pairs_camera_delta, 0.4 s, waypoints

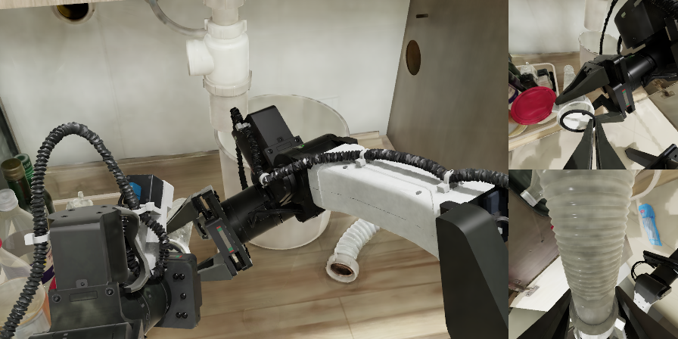R -104 107 655, -88 48 -5, 47 88 10, 55. L -83 108 611, 26 -14 96, 96 -2 -27, 4. Camera 772, 0 -76 -65

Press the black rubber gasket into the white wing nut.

R: position x=+0 y=+0 z=+0 rotation rx=-0.1 ry=+0.1 rz=-0.1 grip=-41 | L: position x=+0 y=+1 z=+7 rotation rx=-0.1 ry=-1.4 rz=-0.1 grip=-4
